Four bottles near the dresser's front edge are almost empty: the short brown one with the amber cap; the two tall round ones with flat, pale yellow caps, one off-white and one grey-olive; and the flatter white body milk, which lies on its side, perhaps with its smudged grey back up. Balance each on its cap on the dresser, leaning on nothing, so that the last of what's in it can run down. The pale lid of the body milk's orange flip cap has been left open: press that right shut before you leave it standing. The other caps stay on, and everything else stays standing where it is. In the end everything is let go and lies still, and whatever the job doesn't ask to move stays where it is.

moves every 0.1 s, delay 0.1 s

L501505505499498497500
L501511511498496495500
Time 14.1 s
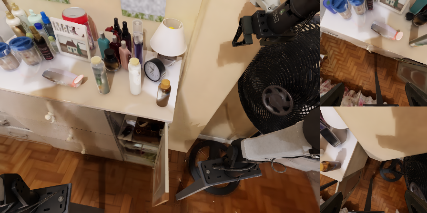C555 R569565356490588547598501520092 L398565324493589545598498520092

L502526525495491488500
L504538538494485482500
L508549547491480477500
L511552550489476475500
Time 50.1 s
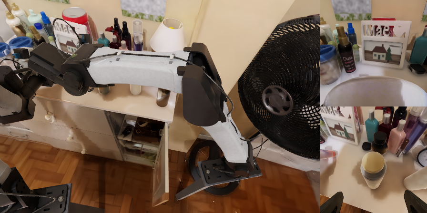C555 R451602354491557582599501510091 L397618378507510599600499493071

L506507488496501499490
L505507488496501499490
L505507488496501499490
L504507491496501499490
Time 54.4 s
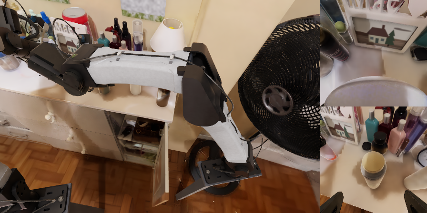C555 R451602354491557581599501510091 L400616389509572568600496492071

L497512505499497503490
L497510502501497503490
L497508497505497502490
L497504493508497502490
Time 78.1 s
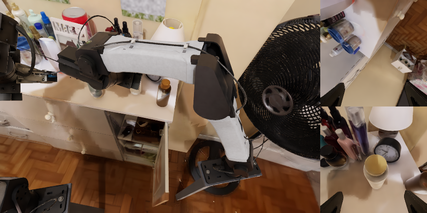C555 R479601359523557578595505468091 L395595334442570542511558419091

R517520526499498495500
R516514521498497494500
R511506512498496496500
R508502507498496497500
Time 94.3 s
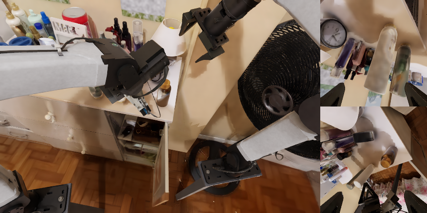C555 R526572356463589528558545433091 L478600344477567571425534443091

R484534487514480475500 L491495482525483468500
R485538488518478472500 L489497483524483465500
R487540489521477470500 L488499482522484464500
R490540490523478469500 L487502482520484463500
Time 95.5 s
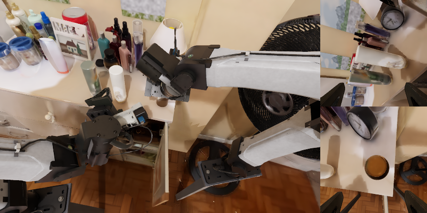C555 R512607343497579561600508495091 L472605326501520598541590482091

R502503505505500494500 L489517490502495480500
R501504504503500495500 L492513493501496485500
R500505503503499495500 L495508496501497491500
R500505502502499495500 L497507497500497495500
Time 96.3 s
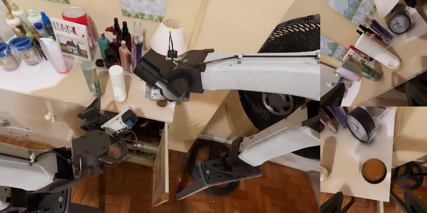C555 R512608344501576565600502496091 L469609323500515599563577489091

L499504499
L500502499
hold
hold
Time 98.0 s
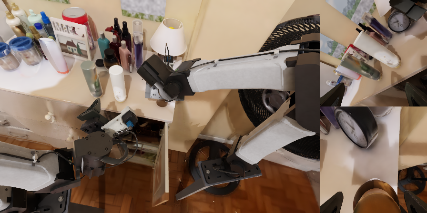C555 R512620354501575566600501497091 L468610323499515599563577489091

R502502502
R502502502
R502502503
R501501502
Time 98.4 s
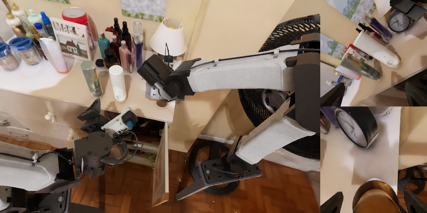C555 R512620354501576565600501497091 L468610323499515599563577489091

hold
hold
hold
hold
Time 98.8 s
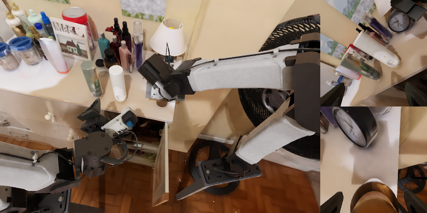C555 R513621355501576564600501497091 L468610323499515599563577489091

R500499501501500500460
R500499501501500500460
R500499501501500500460
R500499500500500500460
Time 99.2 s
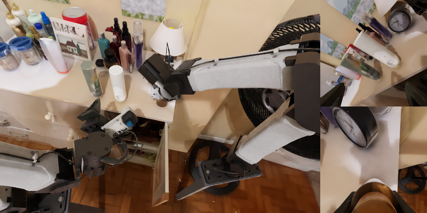C555 R513621355501576565600502497052 L468610323499515599563577489091

R500499500500500500460
R500499500500500500460
R500499500500500500460
R500492500 L508500501500502500500
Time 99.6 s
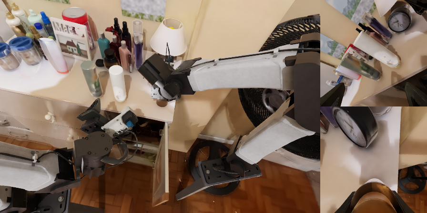C555 R513621355501576565600502497050 L468610323499515599563577489091

R500485500 L516501501
R499469500499500503490 L538500503500505500500
R496454501498500506490 L556498505500507498500
R488450503495500516490 L559497510501505498500
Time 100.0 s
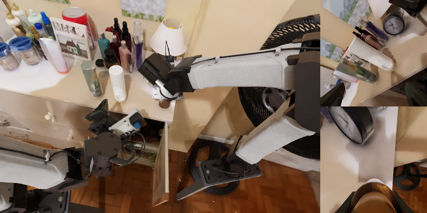C555 R515620353505580560600496497050 L476611323502516599561578486091

R481450505492500525490 L555496514501503498500
R479462500486499533490 L539496513
R477473494480497537490 L526496511500500499500
R473479490477495541490 L513497506
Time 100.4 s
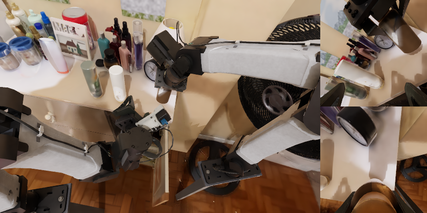C555 R514611354490586549599514494050 L492611327505515599562577485091

R468478488477493545490 L507498504
R466478485479491547490 L503499502
R469482479478489547490 L502499502
R473486475479487541490 L502499502
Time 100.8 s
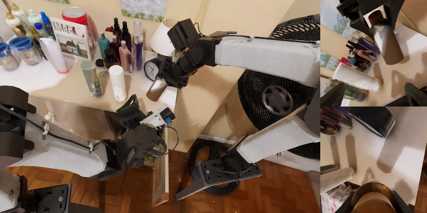C555 R509609356455584531586550489050 L494611328505515599561578485091

R475484475482486537490 L502499502
R478483478487487530490 L502499502
R483485481489489523490
R487488484492492515490
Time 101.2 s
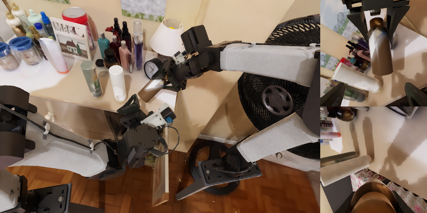C555 R505608353429569516568572487050 L495610328505515599562577485091

R490490488494494510490
R492491490496496507490
R494492492497497506490
R494493493497497506490
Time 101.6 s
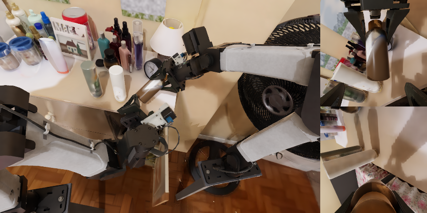C555 R503607351424565510563576486050 L495610328505515599562577485091

R495493494498498505490
R497495496499498503490
R499496497
R500497499
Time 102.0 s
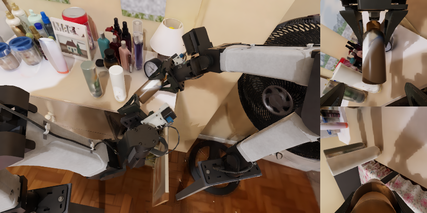C555 R502606349422562507560578485050 L495610328505515599562577485091

R500498500
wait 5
R500498501
R500498501
R500498501
R500498501 L499501505
R500498501 L498502510
R500498501 L498503522500499501500
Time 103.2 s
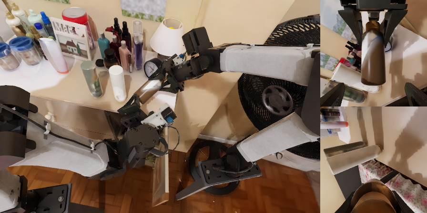C555 R502605349421561506560578485050 L495611329505516599562577485091

R500498501 L497503532
R500498501 L498503532
L500503528
L502502519
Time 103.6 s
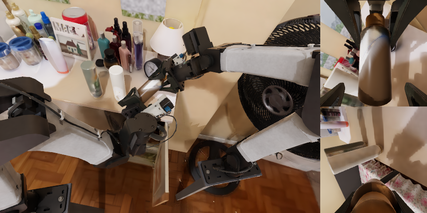C555 R502605349421561507560579485050 L494612338502516599563576486091

L503500514
L502499507
L501498504
L500498503
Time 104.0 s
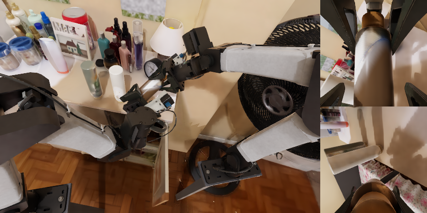C555 R502605349421562507560579486050 L495613342504516599562577485091

L499498503
L498498503
L498499503
L498499502
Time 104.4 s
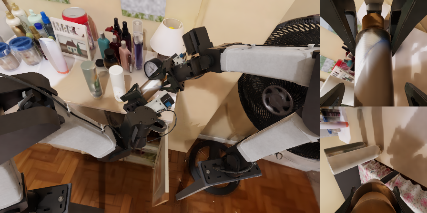C555 R502605349422562507560578486050 L495613342504516599562577485091

hold
hold
hold
L500500500500499500460
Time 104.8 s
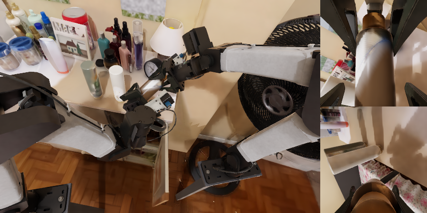C555 R502605349422562507560578486050 L494613342504516599562577485091

L500500500499500500460
L500500500500500500460
L500500500500500499460
L500500500500499499460
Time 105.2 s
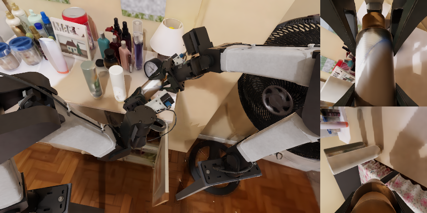C555 R502605349422562507560578486050 L494613342504516599561578485051

L500500500500499499460
L500500500500500499460
hold
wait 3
R499499500500500501540
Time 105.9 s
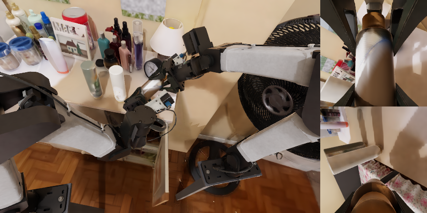C555 R502605349422562507560578486050 L494613342504516599561578485051

R500499500500500500540
R500500500500500500532
R501506499498501499505 L499497500
R502509498497501498500 L499497500
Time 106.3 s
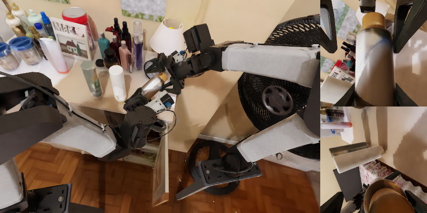C555 R502603350420560508559580488090 L495614342504517599562577484051

R502509498497501499500 L499497500
R502509498 L499497500
R502509498497501498500 L499497500
R506506497497501498500 L499497500
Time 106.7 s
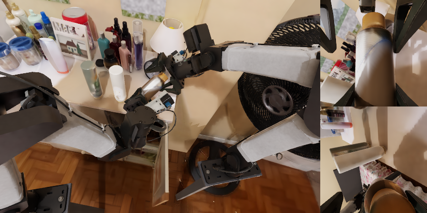C555 R501602350420560508559580487091 L495614342504517599562577484051

R509503497498502498500 L499497500
R520494497498505499500 L500496500499500504490
R529484496500508499500 L500496501498500508490
R539468494503510498500 L503490503496501517490
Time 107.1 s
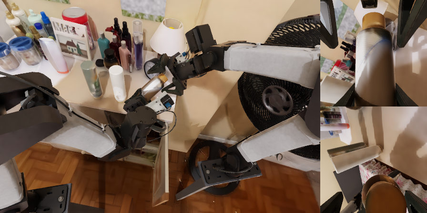C555 R505602349422562509560578483091 L494615342504519598558579483051

R543458492506510497500 L506480505496502523490
R543447498511508493500 L508471507495504529490
R540435506518505491500 L509468508494505533490
R536428514523502488500 L509470509493507535490
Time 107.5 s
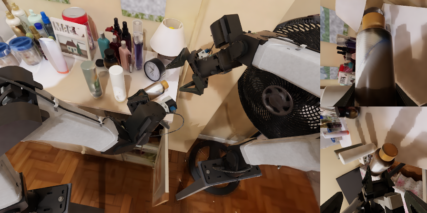C555 R519590345426566516561575474091 L494616343498531595528591471051

R534430517523501486500 L510471509493508536490
R529440518521500486500 L509472509492509537490
R525451518518499487500 L509472508492509537490
R519471515512499489500 L509475509491510537490
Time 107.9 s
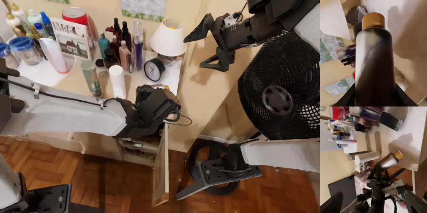C555 R529567347434569530568572486091 L496612344490542590484589457051

R514481512509499491500 L509481509489511538490
R509491508505499494500 L508490509487511540490
R507495507504500495500 L507496509486512541490
R505498505503500496500 L508498508486512538490
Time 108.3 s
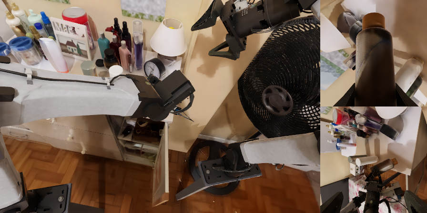C555 R532561349438570535573568492091 L498605346480550584445566448051

R504498504502500497500 L507497508487511535490
R504498504502500498500 L506498508488511532490
R503498504502500498500 L506500508488510529490
R503499504 L504506507489509527490
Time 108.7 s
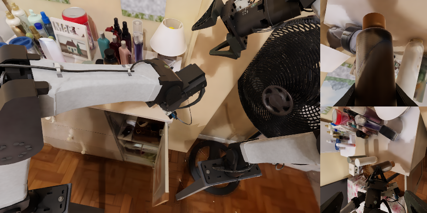C555 R533561350439571535574567493091 L499604347470555578421532447051

R502499502 L504511507490508524490
L503521505493507519490
L502528504495506515490
L500528503497504510490
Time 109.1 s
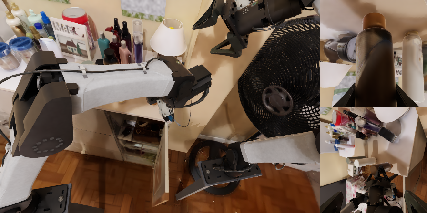C555 R533561351440571536575566494091 L501607349465557574413510451051

L498529502498502509490
L494526500498501509490
L493525499498501509490
L493519499498501508490
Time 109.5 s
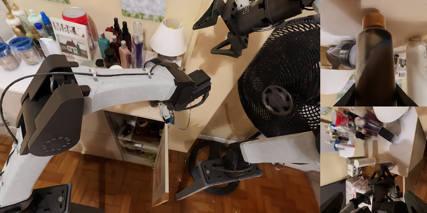C555 R533561351440571536575566494091 L503612350466557575412508453051

L493515499499501508490
L493514499499500507490
L492514499499500508490
L493513499499500507490
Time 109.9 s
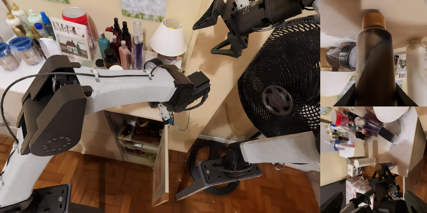C555 R533561351440571536575566494091 L503613350466557574412508453051

L493513499499500508490
L493511499499500507490
L494506499500500505490
L496505499499501504490
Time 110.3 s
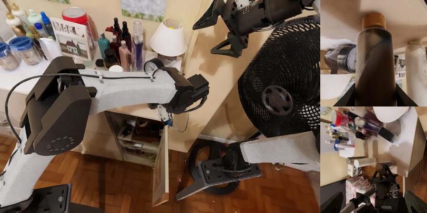C555 R533561351440571536575566494091 L502615350464556575412505453051

L497505499498501503490
L499505499
L499505499
L500505499
